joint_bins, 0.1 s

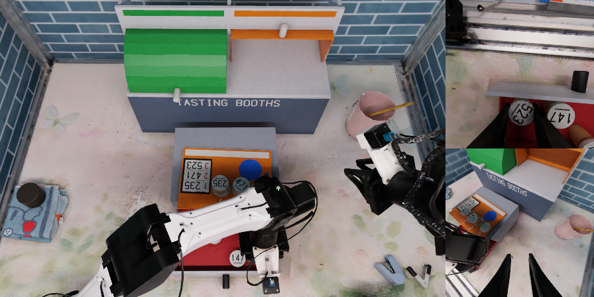R joints -7 57 62 -54 -31 -31, 266 -250 261, 63 44 -64, 58 -82 0, 28. L joints -63 130 106 -73 18 113, 134 -85 48, -34 -3 -94, -8 100 0, 36. Camera 2 -4 867, 45 1 -89, 1 -100 -1

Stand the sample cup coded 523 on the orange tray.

129 127 125 137 133 137 75 128 128 128 129 128 128 84
